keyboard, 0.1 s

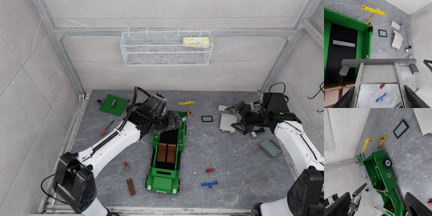R 298 670 493, -57 62 54, 44 78 -44, 82. L 48 671 463, 55 71 44, 81 -58 -6, 70. Camera 899, 0 78 63, 100 0 0

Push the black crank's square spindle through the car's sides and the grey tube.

R> d8 f6 w2 k2 e2 l1 L> a2 f5 k1 j3 x40
